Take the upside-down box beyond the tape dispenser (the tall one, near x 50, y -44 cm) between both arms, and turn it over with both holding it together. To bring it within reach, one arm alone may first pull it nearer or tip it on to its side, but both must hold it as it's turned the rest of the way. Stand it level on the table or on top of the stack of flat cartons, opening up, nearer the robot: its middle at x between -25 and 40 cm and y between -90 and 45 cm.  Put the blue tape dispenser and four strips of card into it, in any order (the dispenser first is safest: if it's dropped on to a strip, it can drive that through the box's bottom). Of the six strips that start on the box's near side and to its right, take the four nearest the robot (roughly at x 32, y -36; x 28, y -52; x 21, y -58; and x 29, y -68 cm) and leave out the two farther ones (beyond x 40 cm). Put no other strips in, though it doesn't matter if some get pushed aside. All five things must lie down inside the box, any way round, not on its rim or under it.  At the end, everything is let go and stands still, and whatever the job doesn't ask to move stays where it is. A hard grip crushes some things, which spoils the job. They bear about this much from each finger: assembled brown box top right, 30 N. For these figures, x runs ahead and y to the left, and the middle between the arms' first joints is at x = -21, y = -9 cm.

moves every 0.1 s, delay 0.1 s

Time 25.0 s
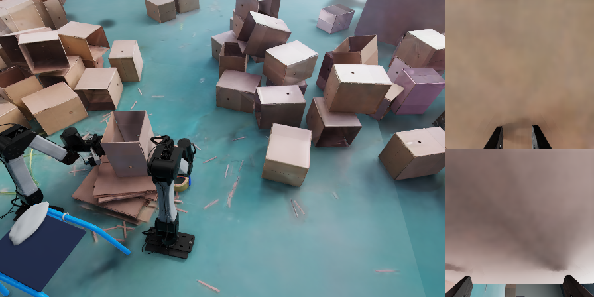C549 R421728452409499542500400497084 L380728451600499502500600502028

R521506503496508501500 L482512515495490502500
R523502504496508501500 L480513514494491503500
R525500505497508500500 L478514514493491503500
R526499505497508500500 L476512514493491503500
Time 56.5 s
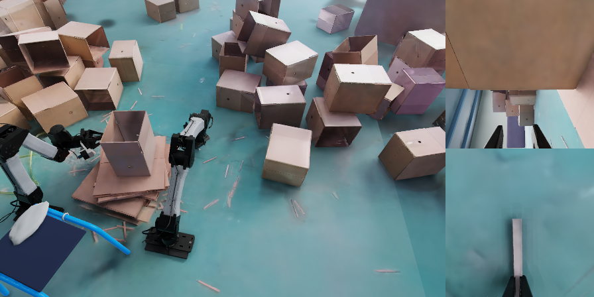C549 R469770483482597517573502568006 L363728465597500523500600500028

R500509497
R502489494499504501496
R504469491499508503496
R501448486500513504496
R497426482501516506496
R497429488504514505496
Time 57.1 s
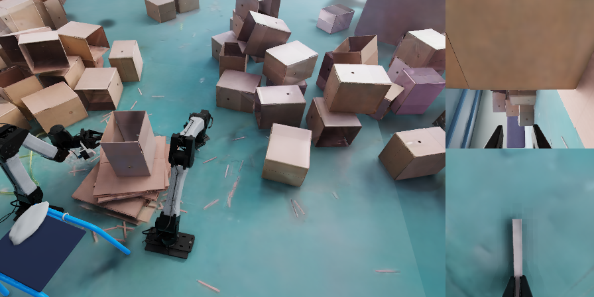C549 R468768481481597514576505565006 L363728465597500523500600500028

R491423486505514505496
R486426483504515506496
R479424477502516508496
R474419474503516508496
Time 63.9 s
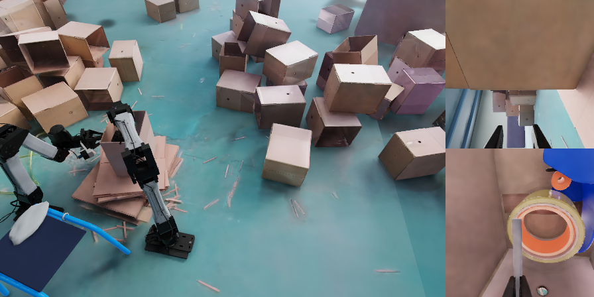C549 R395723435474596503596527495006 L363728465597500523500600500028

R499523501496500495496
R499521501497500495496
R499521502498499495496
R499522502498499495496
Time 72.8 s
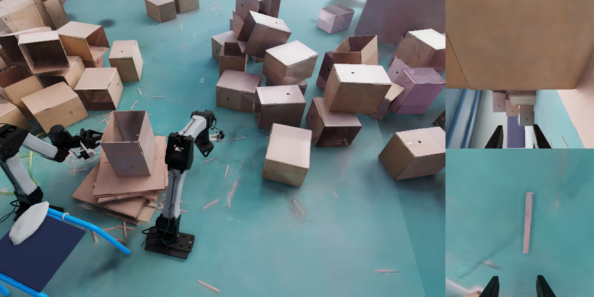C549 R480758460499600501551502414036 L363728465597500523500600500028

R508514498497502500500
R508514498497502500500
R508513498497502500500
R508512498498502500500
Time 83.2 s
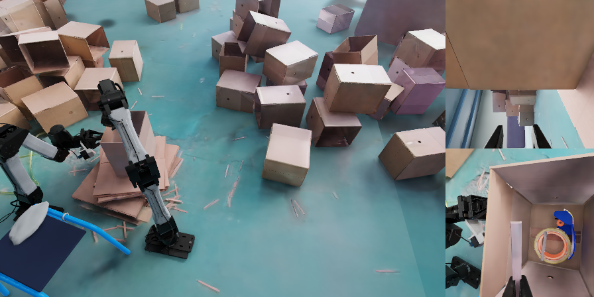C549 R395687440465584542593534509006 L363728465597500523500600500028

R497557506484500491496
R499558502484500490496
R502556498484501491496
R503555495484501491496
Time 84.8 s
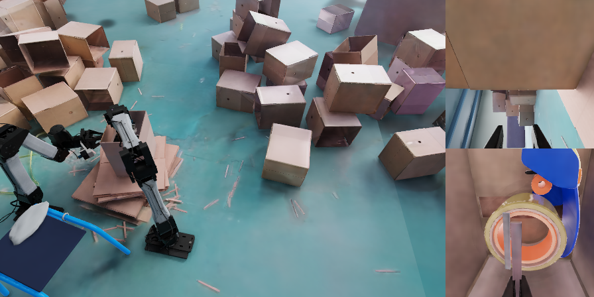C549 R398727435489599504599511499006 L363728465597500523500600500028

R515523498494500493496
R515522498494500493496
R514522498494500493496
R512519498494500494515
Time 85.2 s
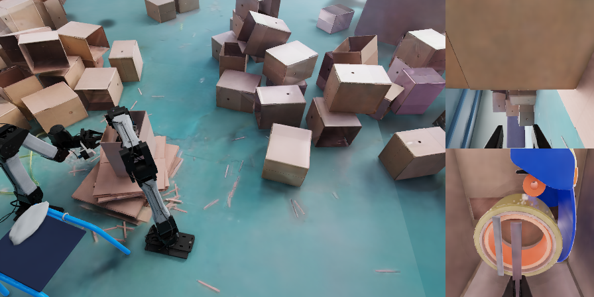C549 R400730435492600503600508499006 L363728465597500523500600500028

R511517498494500495515
R511516498494500495512
R510516497494500496500
R510515497495500496500
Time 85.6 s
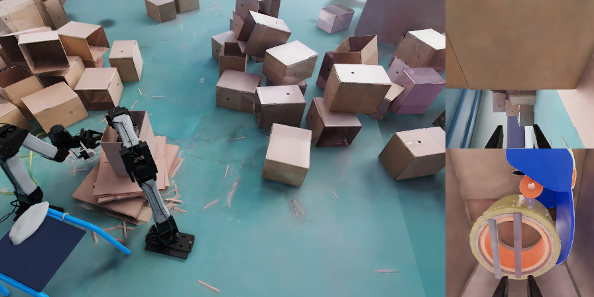C549 R400730436493600502600507499019 L363728465597500523500600500028

R510515497495500496500
R509513497495500496500
R505508498497500497500
R503503498
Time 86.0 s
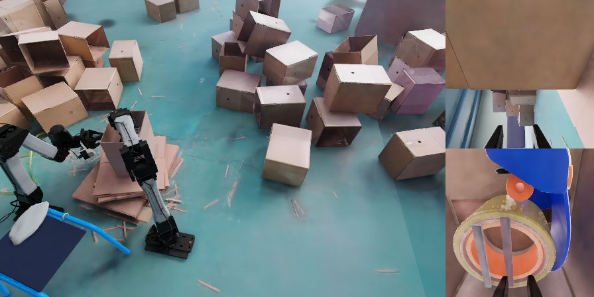C549 R402734436495600499600505498019 L363728465597500523500600500028

R501500498
R501499498
R501499498
R500499498
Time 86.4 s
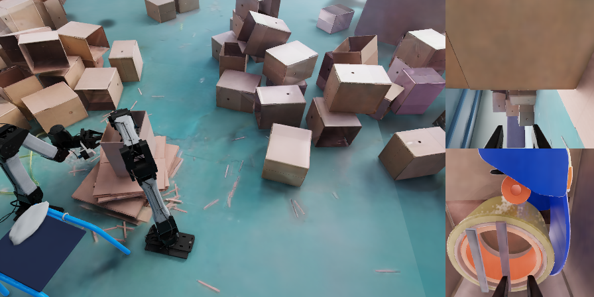C549 R403735435496600498600504498019 L363728465597500523500600500028

R500498499
R500498499
R500498499
R500498500
hold
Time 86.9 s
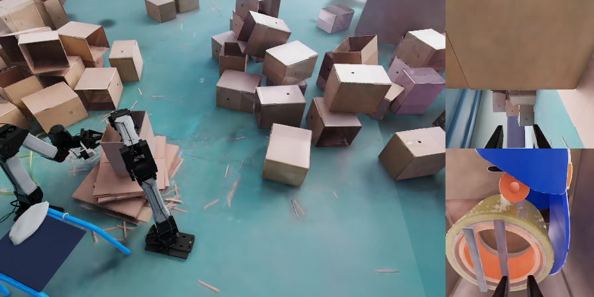C549 R403735435497600498600503498019 L363728465597500523500600500028

hold
R499498500
R499498501
R499498501
hold
R499498501
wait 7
R492483504505500503500
R483466509509500507500
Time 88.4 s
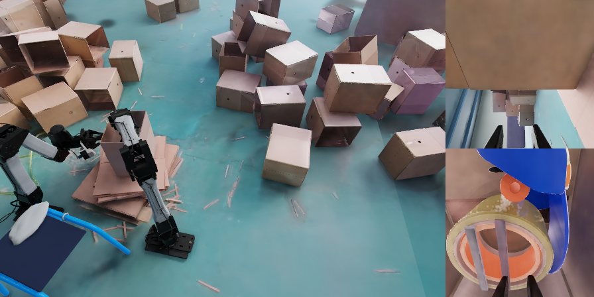C549 R403734435496600498600504498019 L363728465597500523500600500028

R480447515516500510500
R479438514519499512500
R484435511520499513500
R489430509521499513500
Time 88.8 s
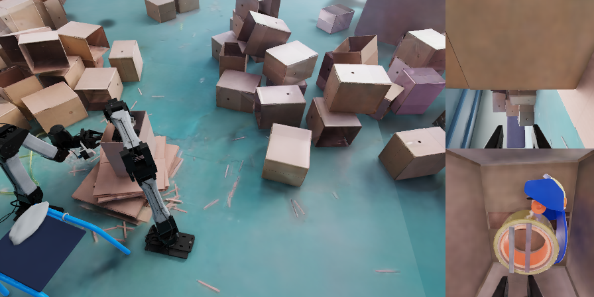C549 R398719441487598515599513500019 L363728465597500523500600500028

R495425504522499513500
R499423499523500513500
R508429484520500512500
R516434473518500510500
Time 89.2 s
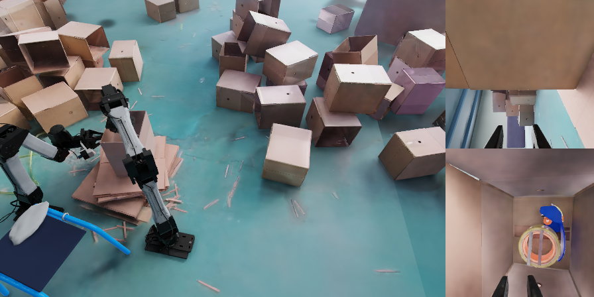C549 R397696443475590537597525505019 L363728465597500523500600500028

R525454471513502506500
R532473474508503502500
R535491479504504499500
R539505492500505496517
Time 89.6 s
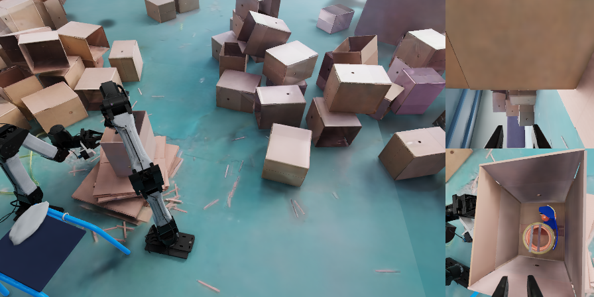C549 R405680432470582549595531507019 L363728465597500523500600500028

R540511500498504495517
R542512504498504495509
R529511504498501496500
R527512502498500497500
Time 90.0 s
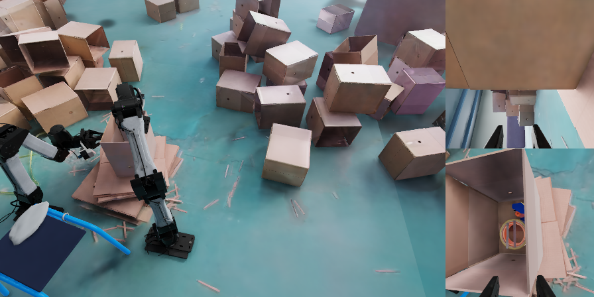C549 R419683431479585549597525498035 L363728465597500523500600500028

R528513503498500498500
R535516504496501497500
R526511505
R523514505498498498500
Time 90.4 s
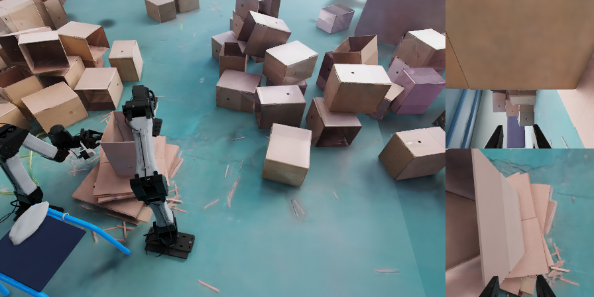C549 R431687431485588546597521491035 L363728465597500523500600500028

R524520506496498498500
R531524507495499498500
R524516508
R523518510497498499500
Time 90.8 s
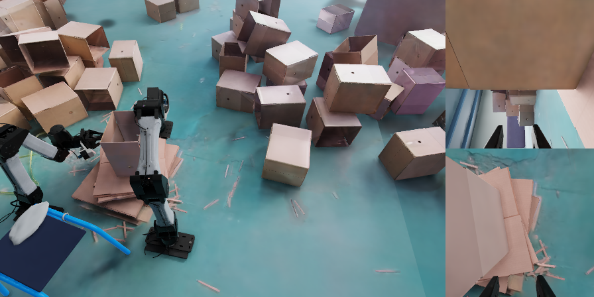C549 R441692431490591541598517487035 L363728465597500523500600500028

R524521512497498499500
R530527514496499499500
R523525513496499499500
R522526515496498499500
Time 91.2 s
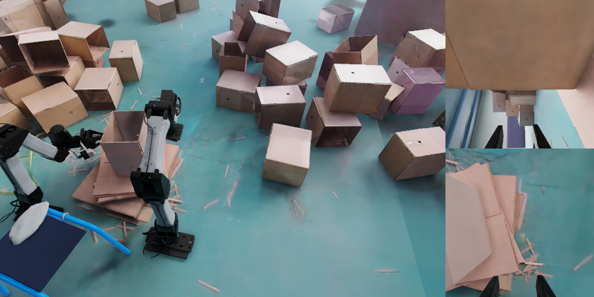C549 R451698432493593536598514483035 L363728465597500523500600500028

R524526515497498499500
R531530515496499499500
R526526514497499500500
R524527515497498500500
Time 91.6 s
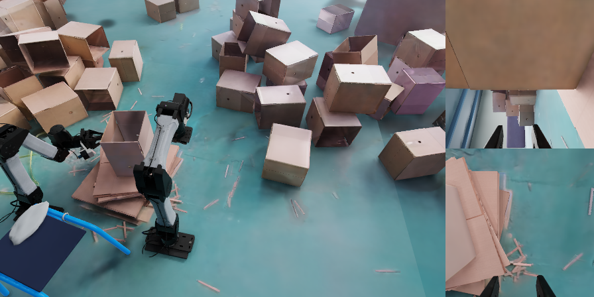C549 R460705433495595530597511480035 L363728465597500523500600500028

R526528514497498500500
R531533513496499500500
R525529512496499500500
R524530512496498500500
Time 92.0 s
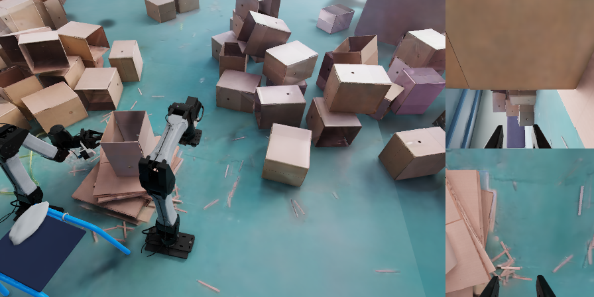C549 R469712435497597525597509478035 L363728465597500523500600500028

R526530512497498499500
R533535511496499499500
R527531509496499499500
R527532510496498499500
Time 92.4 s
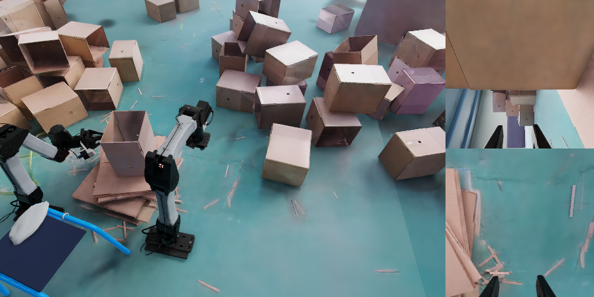C549 R477719436497598520597507477036 L363728465597500523500600500028

R527533509497498499500
R532538509496499499500
R526533507496499500500
R526534508496498500500
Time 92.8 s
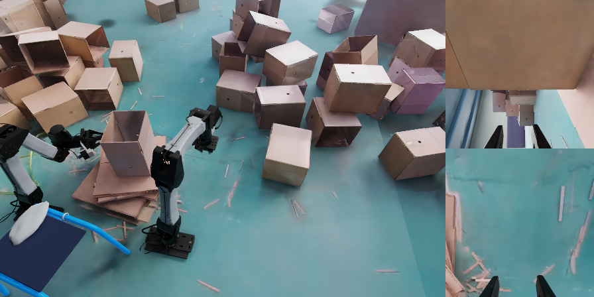C549 R486727437499599516597505476036 L363728465597500523500600500028

R526535507496498500500
R531539507496499499500
R526533506497499499500
R525535506497498499500
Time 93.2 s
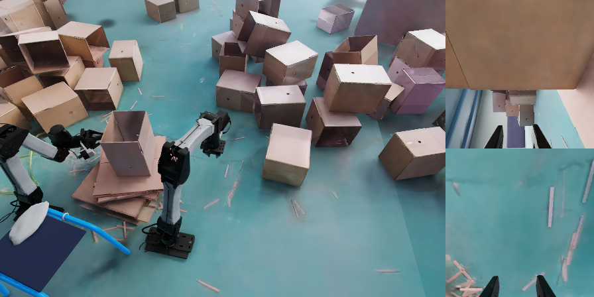C549 R494736438499599511597504475036 L363728465597500523500600500028

R524536505496498499500
R526541505496498500500
R523537504496499500500
R518533504497498500500
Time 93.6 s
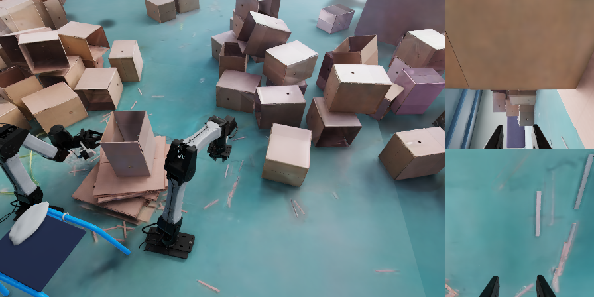C549 R501745439499600506597502475036 L363728465597500523500600500028

R513528504497498500500
R510527504497498500500
R509526503497498500500
R508523503
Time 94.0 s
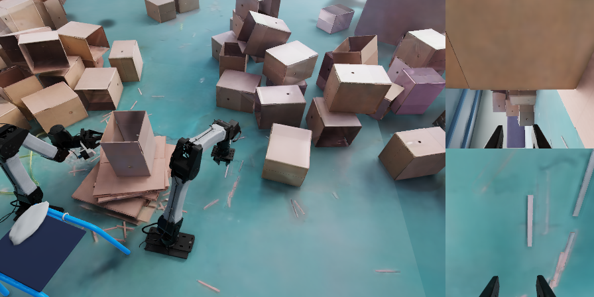C549 R504752439499600502597501476036 L363728465597500523500600500028

R508519503498499500500
R507518502
R506519501
R505519501498499501500
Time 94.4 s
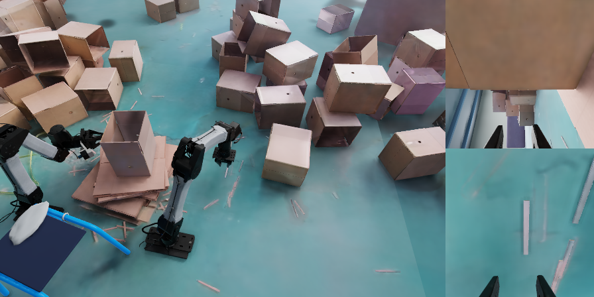C549 R506756440500600501597500477036 L363728465597500523500600500028

R505518501
R504516500
R503514500
R502512500
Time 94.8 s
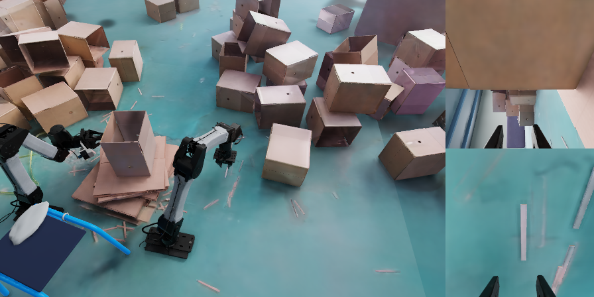C549 R507758440500600500597500477036 L363728465597500523500600500028

R501511499
R501511499
R501511499
R500511499
R500508499
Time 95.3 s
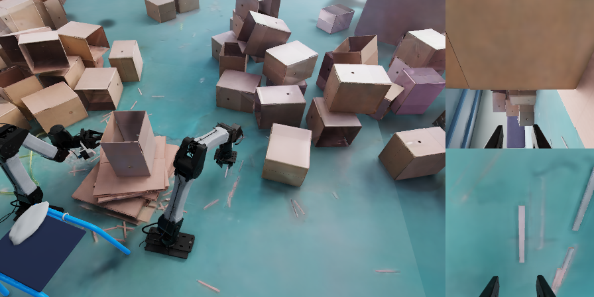C549 R508759440500600500597500478036 L363728465597500523500600500028

R499504499
R499502498
R499501498
hold
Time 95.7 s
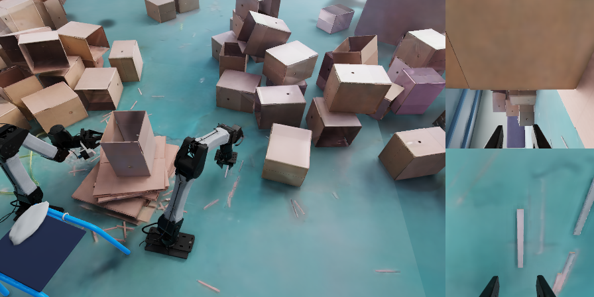C549 R508761440500600500598500478036 L363728465597500523500600500028

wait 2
R499502500
R500505500
R500507501
R501508501
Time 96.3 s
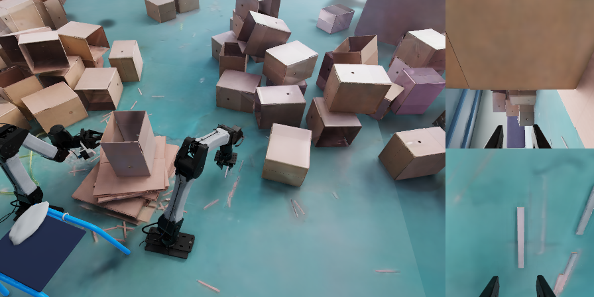C549 R508762439500600499598500478036 L363728465597500523500600500028

R501509502
R501511501
R501511501
R501511501
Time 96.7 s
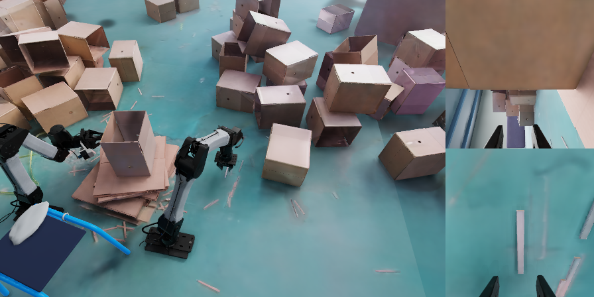C549 R508764439500600499598500478036 L363728465597500523500600500028

R501510502
R501510502
R501510502
R501510501
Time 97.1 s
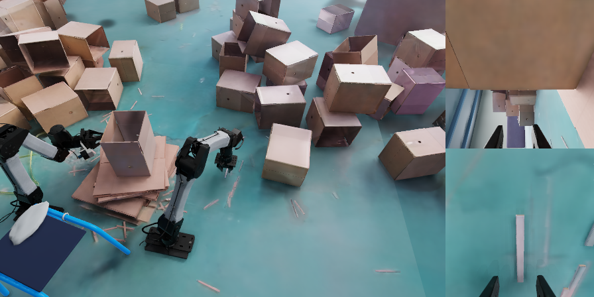C549 R508767439500600499598500478036 L363728465597500523500600500028

R501510501
R501510501
R500510502
R500510502
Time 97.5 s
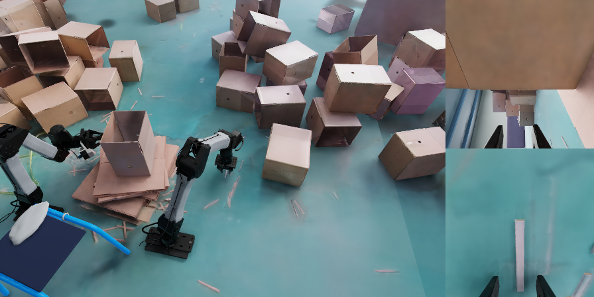C549 R508769439500600499598500478036 L363728465597500523500600500028

R500511501
R500510501
R500510502
R500500500
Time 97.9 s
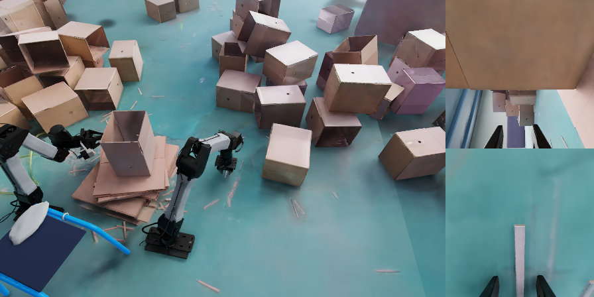C549 R508771439500600499598500478036 L363728465597500523500600500028

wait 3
R501505501500500500491
R501510501500500500491
R501510501500500500468
R501510500500500500473
R500510499499500500491
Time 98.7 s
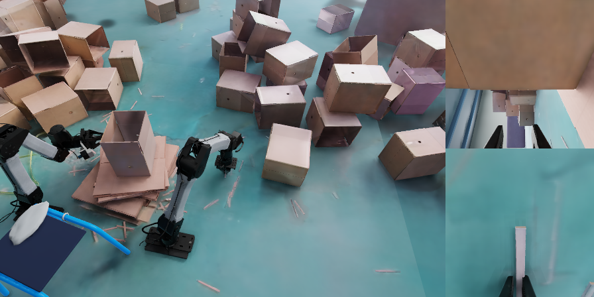C549 R508771440499600500598501478008 L363728465597500523500600500028

R500510498
R500510498
R501510498
R499489498501500500496
R498468498504501500496
R489446498507501500496
R480425499510501501496
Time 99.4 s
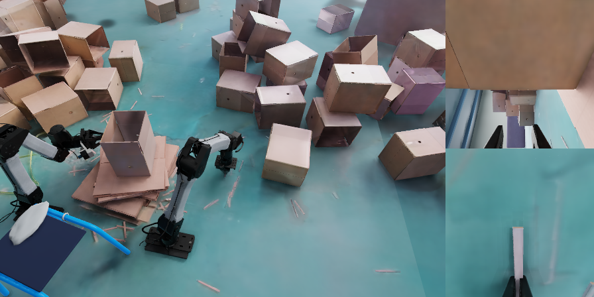C549 R507770439498600500597502478006 L363728465597500523500600500028

R468413501512500501496
R473433501510501501496
R465440501509500503496
R457444499508500504496
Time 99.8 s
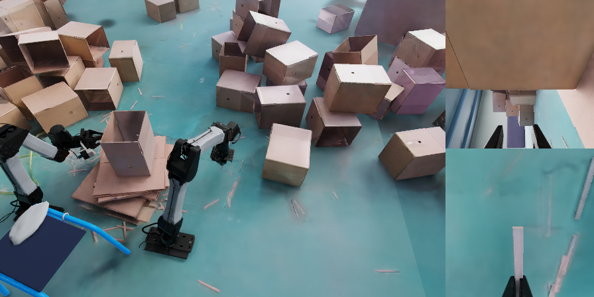C549 R502750439499600510598503478006 L363728465597500523500600500028

R449436497509500505496
R443427497511500504496
R457442498510501503496
R457445496509501503496
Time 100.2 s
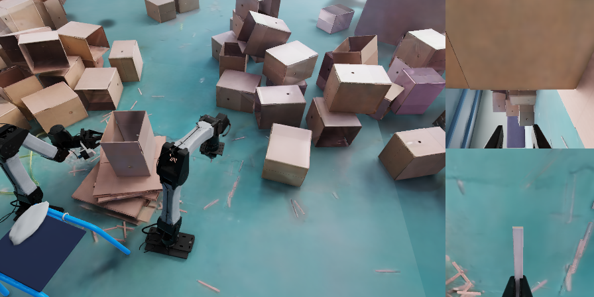C549 R489735438496599516598507481006 L363728465597500523500600500028

R453449493509501505496
R444442493510500505496
R456450495510500504496
R473463496508501503496
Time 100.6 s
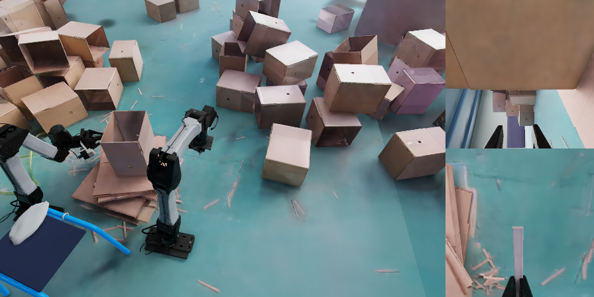C549 R476723437493597522598511483006 L363728465597500523500600500028

R489480496504502502496
R494490498502502502496
R495490499503502501496
R496489501503502501496
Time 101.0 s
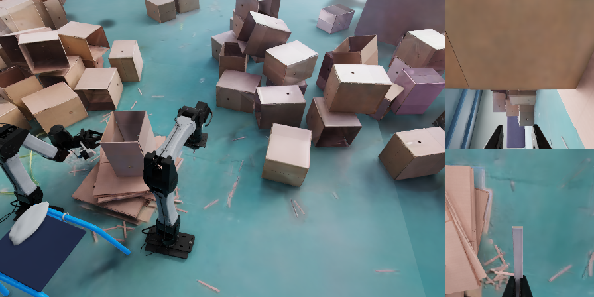C549 R472718436491597524598513484006 L363728465597500523500600500028

R497490501503501501496
R498490500503501500496
R498493500
R498496499
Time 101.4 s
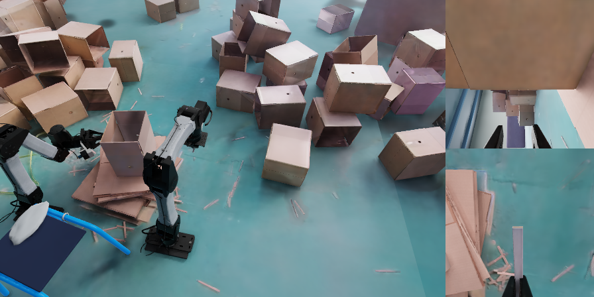C549 R472716437491596526597514482006 L363728465597500523500600500028

R499498499
hold
hold
hold
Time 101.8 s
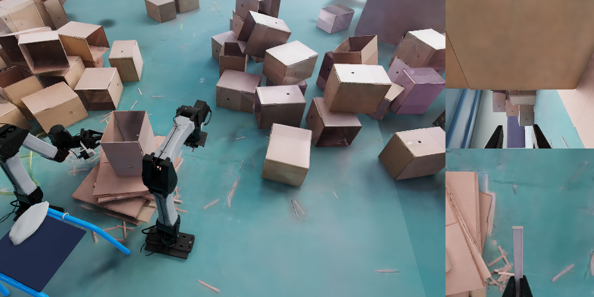C549 R472715436491596527597514482006 L363728465597500523500600500028

hold
R482487501502498502496
R464473500505497504496
R448460499508496506496
R443452497509496507496
R444453495509498508496
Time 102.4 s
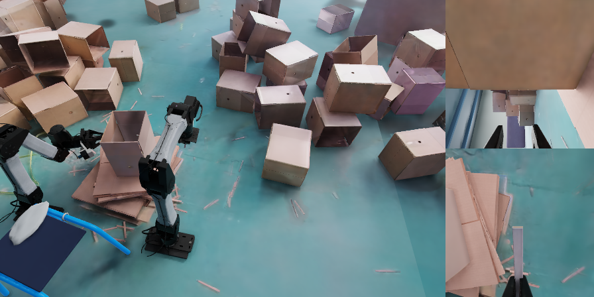C549 R460708438487594532598517488006 L363728465597500523500600500028

R445457495507498509496
R445463494506498510496
R445464494506498511496
R450469495506499510496
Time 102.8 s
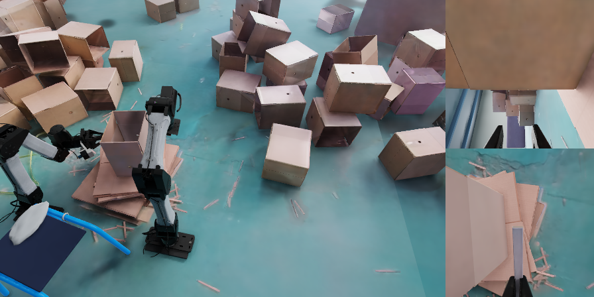C549 R441693437478588541597526497006 L363728465597500523500600500028

R456473496505499509496
R461476498505500508496
R476484500503501505496
R474487502503500505496
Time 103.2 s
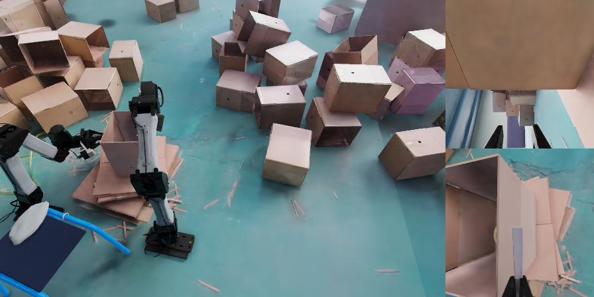C549 R426684435468583546594534504006 L363728465597500523500600500028

R470488504503499505496
R461487504504498506496
R473490508504499504496
R472495513503500504496
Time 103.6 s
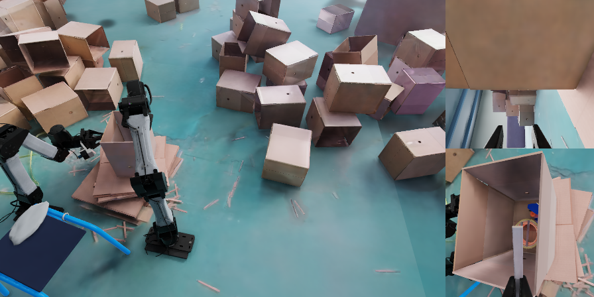C549 R415679432461580546592539509006 L363728465597500523500600500028

R468496516503500503496
R457496516504498504496
R468498516504499503496
R471504522502501502496
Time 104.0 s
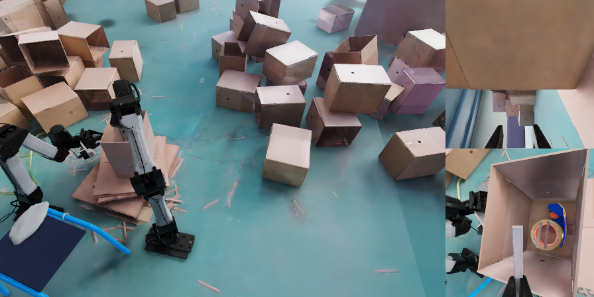C549 R404677431455577545589543514006 L363728465597500523500600500028

R470509527501501502496
R463514529500499501496
R469526530497500499496
R479533529495501496496
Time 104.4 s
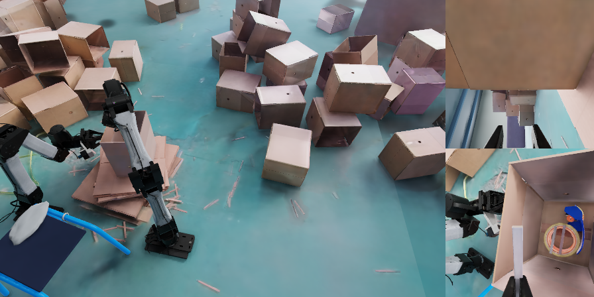C549 R395680435453578542588545516006 L363728465597500523500600500028

R487539529493502495496
R491547522490501493496
R494554516488501492496
R497556511487501491496
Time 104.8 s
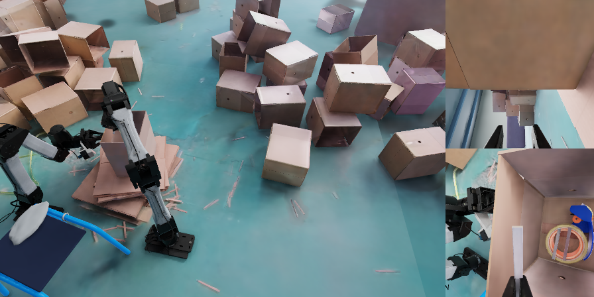C549 R391690439456583534590543512006 L363728465597500523500600500028

R498540510492501493496
R499539508492502494496
R501543504490502493496
R503552500487503491496
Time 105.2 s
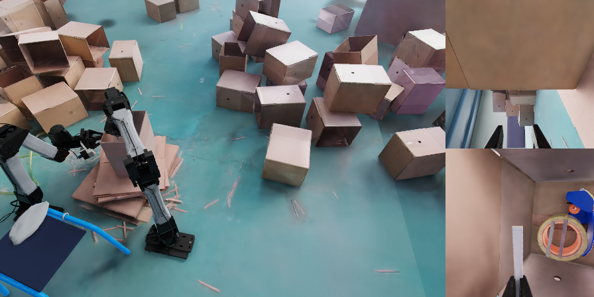C549 R391702439461589524592538506006 L363728465597500523500600500028

R502540503491502493496
R502542502490503493496
R502544502489503492496
R503549500488503491496
